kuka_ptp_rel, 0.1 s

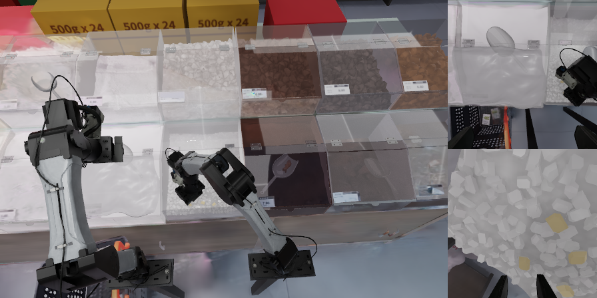R joints 43 138 92 -47 -13 4, 274 82 59, -21 13 -97, 60 -76 -23, 28. L joints 13 76 98 -83 5 11, 275 277 446, 49 2 -87, 2 -100 -1, 92. Camera -141 -38 1064, 55 -3 -84, -6 -100 -1

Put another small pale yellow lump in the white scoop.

R: PTP_REL {A1 0.07, A2 0.37, A3 -0.19, A4 0.56, A5 -0.06, A6 0.04}
R: GRIP(28.0)
